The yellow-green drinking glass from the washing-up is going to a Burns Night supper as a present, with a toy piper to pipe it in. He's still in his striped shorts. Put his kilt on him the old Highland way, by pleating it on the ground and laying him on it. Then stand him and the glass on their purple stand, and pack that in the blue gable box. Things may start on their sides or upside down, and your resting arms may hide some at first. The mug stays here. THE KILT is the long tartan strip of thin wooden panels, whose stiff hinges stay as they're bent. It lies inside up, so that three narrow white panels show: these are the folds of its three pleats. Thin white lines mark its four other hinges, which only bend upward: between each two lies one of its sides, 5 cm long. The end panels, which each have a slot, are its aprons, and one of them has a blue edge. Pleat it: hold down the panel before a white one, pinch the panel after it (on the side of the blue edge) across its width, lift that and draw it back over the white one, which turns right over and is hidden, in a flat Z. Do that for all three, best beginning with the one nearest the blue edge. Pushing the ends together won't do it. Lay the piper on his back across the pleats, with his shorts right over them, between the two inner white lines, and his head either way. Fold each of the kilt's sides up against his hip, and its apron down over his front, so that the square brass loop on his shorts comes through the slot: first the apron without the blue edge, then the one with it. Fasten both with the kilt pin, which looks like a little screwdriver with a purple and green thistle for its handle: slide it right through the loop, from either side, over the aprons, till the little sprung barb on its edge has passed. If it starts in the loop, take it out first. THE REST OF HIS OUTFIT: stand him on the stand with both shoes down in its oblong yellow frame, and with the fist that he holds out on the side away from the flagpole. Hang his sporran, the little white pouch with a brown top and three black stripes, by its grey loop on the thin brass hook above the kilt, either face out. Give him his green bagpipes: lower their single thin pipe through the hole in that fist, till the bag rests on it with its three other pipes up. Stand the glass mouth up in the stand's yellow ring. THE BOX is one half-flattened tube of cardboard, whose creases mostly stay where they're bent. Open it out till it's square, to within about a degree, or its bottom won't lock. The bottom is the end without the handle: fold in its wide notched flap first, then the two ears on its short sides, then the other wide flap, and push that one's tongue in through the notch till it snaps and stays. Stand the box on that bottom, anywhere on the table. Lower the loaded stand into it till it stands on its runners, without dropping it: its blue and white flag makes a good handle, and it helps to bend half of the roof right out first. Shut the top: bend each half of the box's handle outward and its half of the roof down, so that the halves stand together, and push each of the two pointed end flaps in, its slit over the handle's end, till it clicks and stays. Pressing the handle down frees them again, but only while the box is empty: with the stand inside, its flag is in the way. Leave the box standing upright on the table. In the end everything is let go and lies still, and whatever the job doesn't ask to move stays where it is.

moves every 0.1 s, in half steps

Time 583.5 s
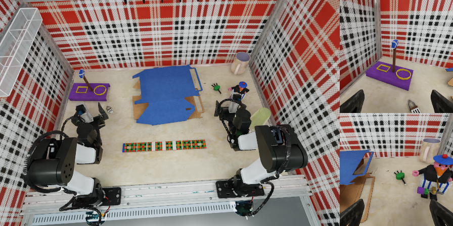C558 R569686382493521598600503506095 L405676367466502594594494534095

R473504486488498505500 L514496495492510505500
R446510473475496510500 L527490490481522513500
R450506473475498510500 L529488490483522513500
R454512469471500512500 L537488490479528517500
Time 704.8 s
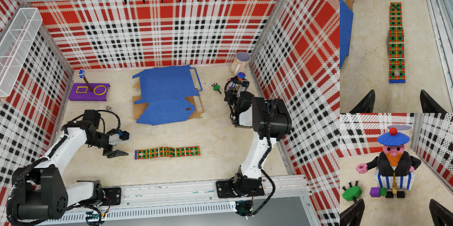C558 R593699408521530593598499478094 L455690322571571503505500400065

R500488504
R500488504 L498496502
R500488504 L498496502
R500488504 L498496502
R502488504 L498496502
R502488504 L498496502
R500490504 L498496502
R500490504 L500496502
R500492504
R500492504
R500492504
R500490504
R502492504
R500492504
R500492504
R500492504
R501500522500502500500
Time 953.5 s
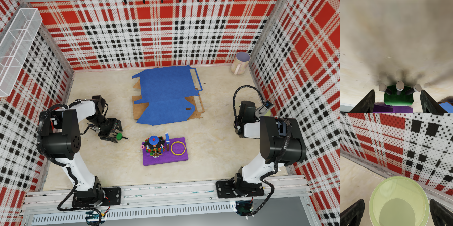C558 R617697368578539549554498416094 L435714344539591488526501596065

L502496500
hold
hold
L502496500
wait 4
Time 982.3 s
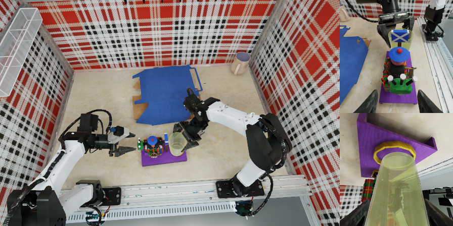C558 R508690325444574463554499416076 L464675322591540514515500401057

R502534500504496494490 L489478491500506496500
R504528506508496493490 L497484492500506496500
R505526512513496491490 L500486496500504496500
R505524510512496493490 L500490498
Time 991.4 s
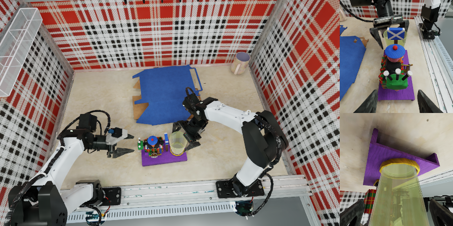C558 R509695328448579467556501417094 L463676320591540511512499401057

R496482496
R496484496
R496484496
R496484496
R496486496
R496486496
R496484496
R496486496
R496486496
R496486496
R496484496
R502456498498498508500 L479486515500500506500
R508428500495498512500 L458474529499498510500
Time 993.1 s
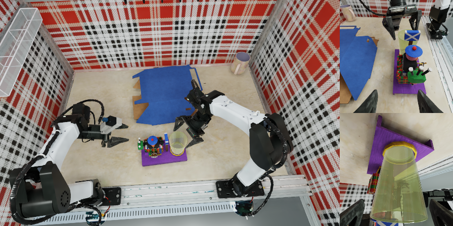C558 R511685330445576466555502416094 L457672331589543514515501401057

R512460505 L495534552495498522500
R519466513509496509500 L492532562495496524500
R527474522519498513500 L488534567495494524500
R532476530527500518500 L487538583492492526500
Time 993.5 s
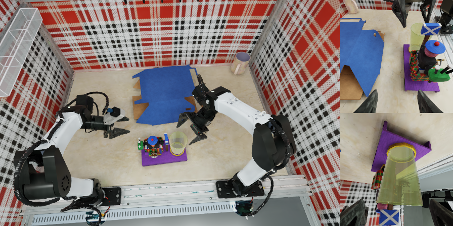C558 R515681332443576470553507416094 L456674342586549515517500401057

R521484519523498515500 L491534556495494522500
R523488521525496516500 L491534556495494524460
R528490530527496516500 L490534562493492524460
R542490539533500518500 L487536581492492526461
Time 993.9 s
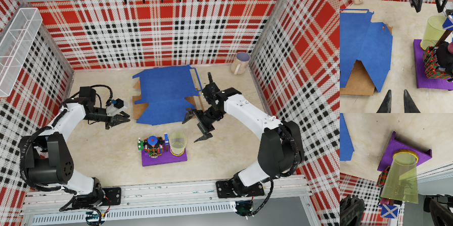C558 R521680336438575479551518416094 L455677353582555516520500402012

R545488547539500520500 L485544585488490529481
R543490553543498523500 L485546583484490531495
R533490552539496520500 L486544567484490529500
R529496556539494516460 L486544565484490527500
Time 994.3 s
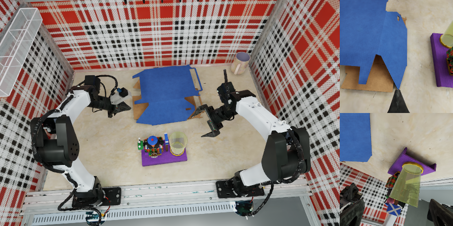C558 R530680343432573493545534417085 L453682368575563518524498403000

R524500560539494514460 L484544565486490527500
R526506564539496512469 L486542571486490527500
R526508572541496511490 L485544573486490529500
R523510578542496509495 L486544571486490529500
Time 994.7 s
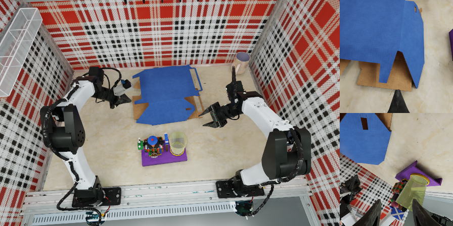C558 R535681352428570506542549424045 L451685382569570519528498404000

R523510582542496509500 L486544569486490529500
R523510584544496509500 L484544569486490529500
R523510586544498509500 L484546567484490529500
R523508586546498509500 L484546567484490529500
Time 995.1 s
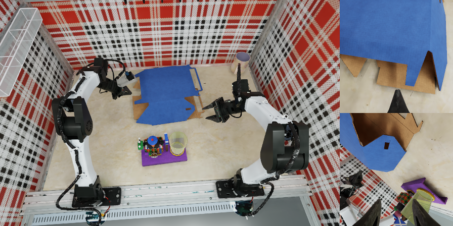C558 R541683364427565520538564433045 L449690398560577520533499406000

R523508588546498509500 L484548563484490531500
R524506592548498507500 L484548561482490531500
R524504592548498507500 L484548557482490531500
R526504596550498507500 L486540527482492525500
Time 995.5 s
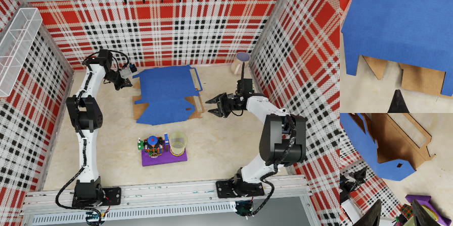C558 R545686374426559531535574442045 L447693412553582523536503407000

R528504598554498507500 L491536491481494519500
R523500588550498507500 L494530468479496515500
R518500591550498507500 L495516480487498511500
R514498597552500507500 L495510492496498508500
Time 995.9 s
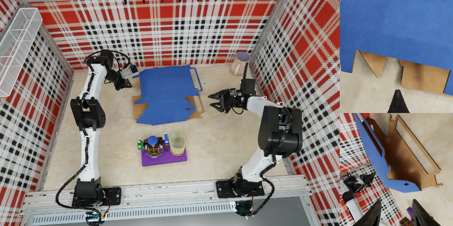C558 R549689385425551542531583454045 L447695411550584518537498407000

R511496583546500507500 L494510498498498508500
R509494589550504503500 L494514496498498508500
R504490596556506497500 L498510496498498508500
R503492586550504497500 L498510496498498508500
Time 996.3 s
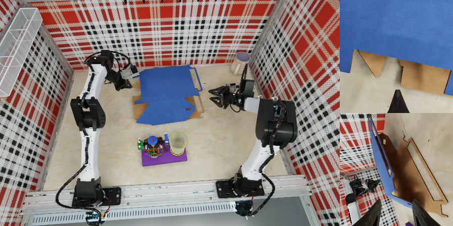C558 R551693398425540553528591470045 L447696410550585518537497407000

R496496590551508493500 L498502498500498508500
R494490594553510491500 L498502498500498508500
R490484594555510491500 L498502498500498508500
R490476590553510491500 L496502500500498508500
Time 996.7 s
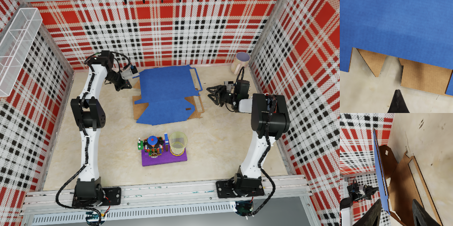C558 R550698406428535560530594482045 L446697410549586517538497408000

R495468584551510493500 L496498500502500506500
R497464576549510493500 L500494500
R496466568542508495500 L502492500
R497470556538508494500 L502492500
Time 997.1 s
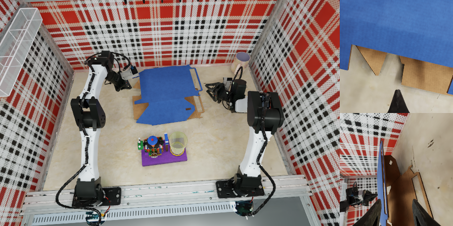C558 R549698413430529566531595491045 L446697410548586517538497408000

R495470550534506496500 L502490500
R495470546532506496500 L502490500
R496470540528506496500 L502490500
R498470534524504496500 L504490500
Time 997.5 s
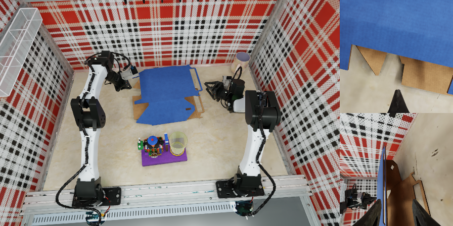C558 R549698416431526568532595496045 L446697410548586517538497408000

R498470528522504497500 L504490500
R501476524518502497500 L502490500
R503484518516502497500 L502490500
R503486516514502497500 L504490500
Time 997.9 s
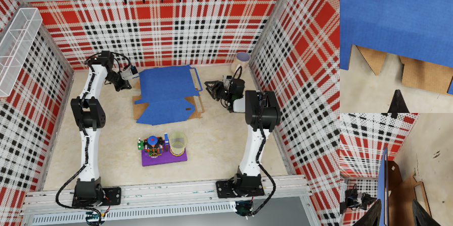C558 R549697416432525569532595498045 L446697410548586517538497408000

R503486516514502497500 L502490500
R501486516514502497500 L502490500
R499486516514502497500 L502490500
R499486516514502497500 L504490500
R499486516514502497500 L504490500
R501486516514502497500 L502490500
R501486516514502497500 L502490500
R501486516514502497500 L502490500
R501486516514502497500 L502490500
R501486516514502497500 L502490500
R501486516514502497500 L502490500
R503486516514502497500 L502490500
R503486514512502497500 L502490500
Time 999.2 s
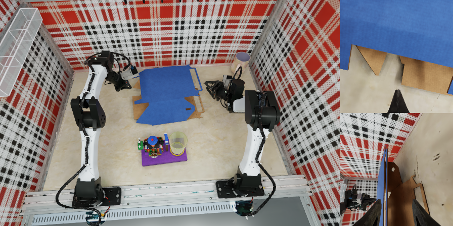C558 R549697417432524570532595499045 L446697410548586517538497408000

R501484510510502497500 L502490500
R501486508508500497500 L504490500
R500486508508500499500 L502490500
R500486508508500499500 L502490500
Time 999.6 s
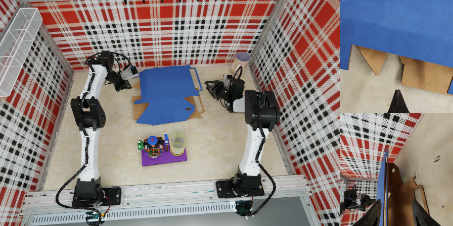C558 R549697417433523570533594500045 L446697410548586517538497408000

R500488506508500499500 L502490500
R500488506506500498500 L502490500
R500490506506500498500 L504490500
R500490506 L504490500
R500490506 L502490500
R500490506 L502490500
R500490506 L502490500
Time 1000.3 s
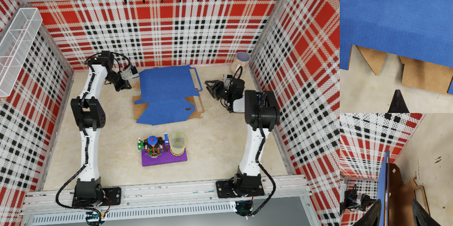C558 R549697418433523570533594501045 L446697410548586517538497408000

R500490506 L502490500
R500492504 L502490500
R500496502 L504490500
L502490500
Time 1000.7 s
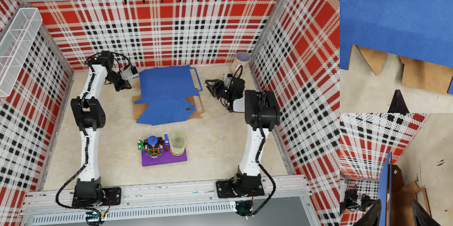C558 R549696418433522571534594503045 L446697410548586517538497408000

L502490500
L502490500
R484492507504500500500 L508496500504500504500
R471484514508500500500 L514504503504500506500
R459484515508500500500 L518516503502502506500
R457488511 L520518507504502504500
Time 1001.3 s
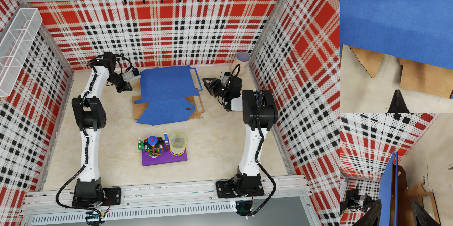C558 R545693420432519571534594508045 L447700410547587516538497407000

R463494510 L516520507
R467498510 L512524505
R471508508494502504500 L507508508
R474516506490502503500 L505494510506502502500
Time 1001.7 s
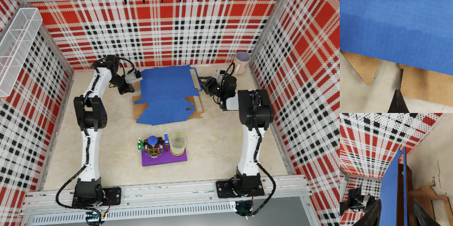C558 R539693421432518571535593509045 L449704410546587516538496408000

R478522503486502503500 L504492506
R486520501486504503500 L504494504
R494518500488504503460 L502488504
R500516498488502501460 L500482506504502498500
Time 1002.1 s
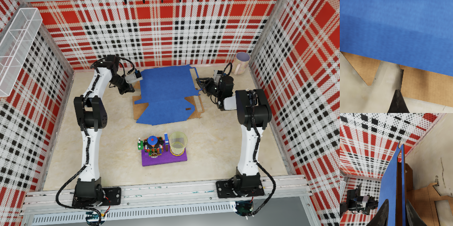C558 R536693422432519571535594508014 L449704410546587516538497407000

R502516498490502501476 L500478506506502498500
R502510496492500501500 L500482504
R504504492496500502500 L502488500
R504504492 L502488500
R504504492 L502488500
R502504492 L502488500
R500504492 L502488500
R500504492 L504488500
R500504492 L504488500
R500504492 L502486500
R500504492 L502488500
R500504492 L502488500
R500504492 L502488500
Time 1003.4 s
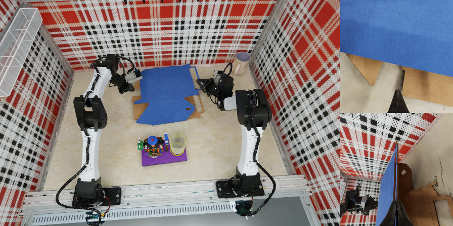C558 R537694422432520571534594507004 L449703411546587517538498407000

R500504492 L502488500
R500502492 L502488500
R500498496 L504488500
R500496498 L504488500
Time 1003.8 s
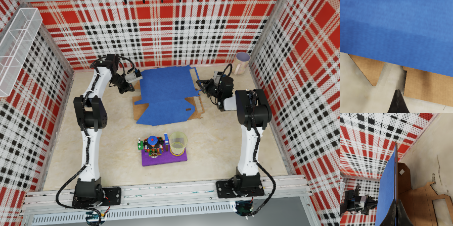C558 R537695421432520571534594506003 L449703411546587517538498407000

R500494498 L504488500
R500494498 L502488500
R500496498 L502488500
R500496498 L502488500
R500496498 L502488500
R500494498 L502488500
R500494498 L504488500
R493488486502508500497 L504488500
R486480471506516502497 L504488500
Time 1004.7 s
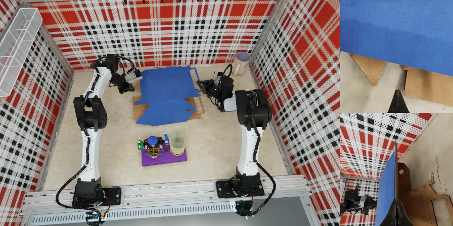C558 R537696420434521572535594505003 L449703411546587517538498407000

R484476463506524502498 L502488500
R478468465508526504498 L502488500
R480466469508526504498 L502488500
R486464471508528504498 L502488500
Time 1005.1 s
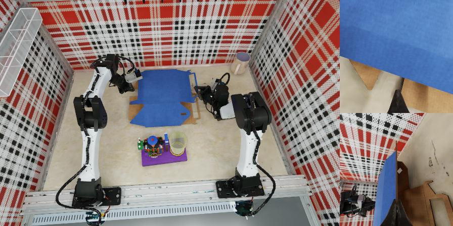C558 R533697411441522578536593500002 L449703411546587517538498407000

R488462473508528504498 L502488500
R488462471510530505498 L502488500
R491462477506526492498 L504488500
R495460484503522480498 L504488500
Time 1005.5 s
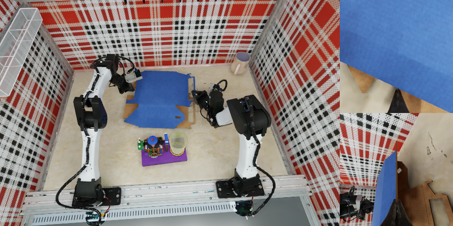C558 R529696405450524583538592496002 L449703411546587517538498407000

R498432502504516466498 L502488500
R499414514507512458498 L502488500
R499422518503510450498 L502488500
R495432518501510448498 L504488500
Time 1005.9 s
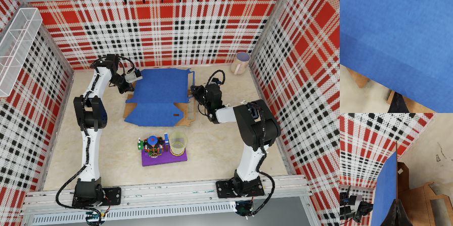C558 R527685405457531585554584497002 L449703411546587517538498407000

R491448511499508444498 L504488500
R490454507497508444498 L504488500
R486452507497506444498 L504488500
R482448505499506444498 L504486500
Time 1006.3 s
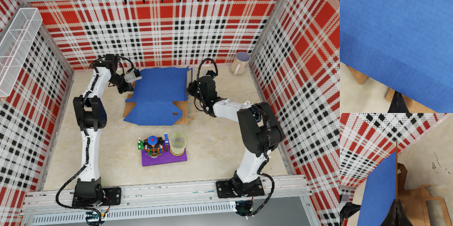C558 R524681406468544584574567494002 L447703411546587518539498408000

R478456505499506444498 L508486499
R474466504497504444498 L510486499502504496500
R472464504497504446498 L512486499502506496500
R466466504497504446498 L514486497502506496500
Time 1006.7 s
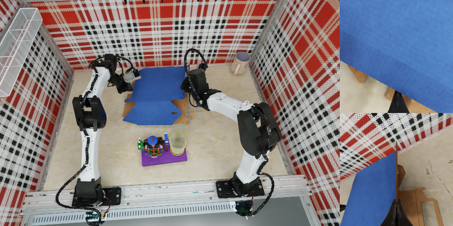C558 R520675406481552584590544493002 L446703411545587518539499408000

R464476506497504446498 L516486497502506496500
R460484504495502446498 L518490497500506496500
R458488503495502448498 L520490495500506496500
R458488501497502448498 L520490495500506496500
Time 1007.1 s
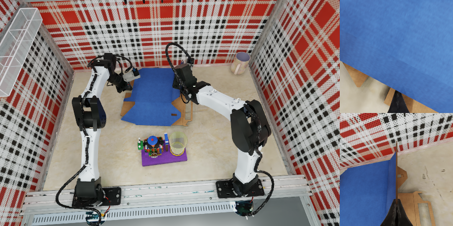C558 R513672407494556583598520494002 L446702412545587519540499408000

R464492500495504446498 L520498495500506496500
R470496498495506444498 L520498493500506496500
R472500498495506444498 L520498495500506496500
R480502497495506448498 L520498495500506496500
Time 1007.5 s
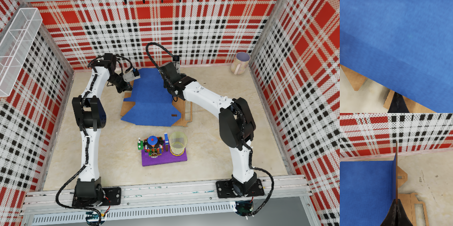C558 R505671408507556582600496494002 L446702411545587518539499408000

R486502497495506456498 L520494495500506496500
R492500496496506462498 L520494495500506496500
R494500496498506466498 L520494495500506496500
R494500496498506468498 L518494495500506496500
